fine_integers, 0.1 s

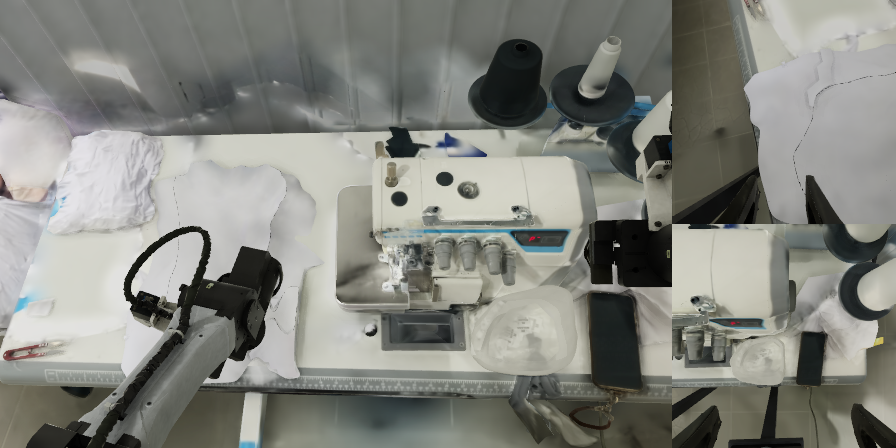R 269 -277 316, 46 -2 -89, 0 -100 2, 93. L 224 293 105, 13 63 -76, 97 -25 -4, 34. Camera -7 -1 866, 50 9 -86, 4 -100 -8
26935,-27704,31648,30351,43,7334,9320,22449,29292,10486,-20547,-15729,-7183,3402

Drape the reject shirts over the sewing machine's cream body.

26935,-27703,31649,30351,43,7335,9320,21483,30102,9410,-18851,-16728,-7326,2818
